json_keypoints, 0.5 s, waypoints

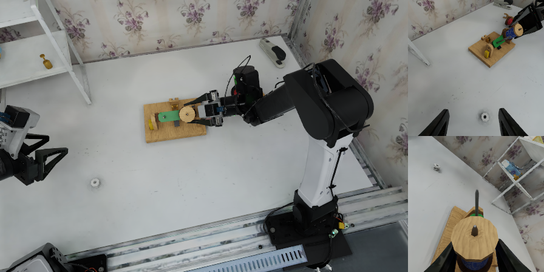R 347 -68 108, 15 97 -20, 79 0 62, 47. L 245 259 207, 60 -60 -54, -71 -71 0, 60. Camera -115 -8 712, 52 -12 -84, -21 -98 0
{"right": {"points": [328.3, -184.2, 132.2, 320.0, -68.2, 87.3, 373.0, -67.9, 129.0]}, "left": {"points": [173.2, 330.4, 270.9, 216.9, 230.6, 206.7, 273.1, 287.0, 206.8]}}

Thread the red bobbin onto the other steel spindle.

{"right": {"points": [325.8, -200.8, 135.7, 309.6, -85.0, 85.1, 377.0, -84.2, 138.0]}, "left": {"points": [173.1, 330.1, 271.1, 216.8, 230.5, 206.6, 273.0, 287.0, 206.6]}}
